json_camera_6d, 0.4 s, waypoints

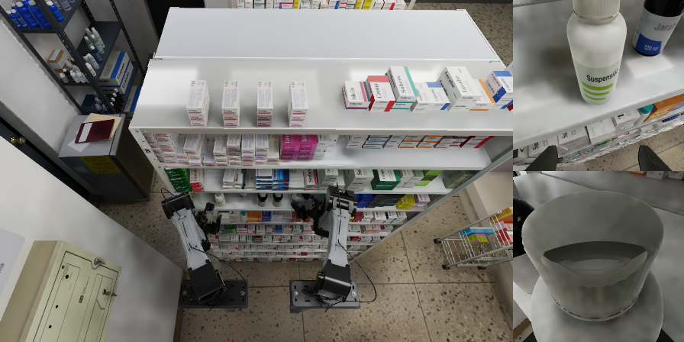R 199 146 1298, -59 -43 68, 77 -54 33, 63. L -200 207 1254, 27 -41 87, 95 28 -16, 64. Camera 1226, 1 -51 -86
{"right": {"position": [0.199, 0.146, 1.298], "rotation": [-0.229, -0.722, -0.653, 0.771, -0.544, 0.331], "gripper": 0.063}, "left": {"position": [-0.200, 0.207, 1.254], "rotation": [0.180, -0.866, -0.466, 0.945, 0.284, -0.162], "gripper": 0.064}}

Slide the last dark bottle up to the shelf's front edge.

{"right": {"position": [0.195, 0.147, 1.296], "rotation": [-0.224, -0.721, -0.655, 0.761, -0.550, 0.345], "gripper": 0.064}, "left": {"position": [-0.200, 0.207, 1.254], "rotation": [0.180, -0.867, -0.464, 0.946, 0.282, -0.161], "gripper": 0.064}}
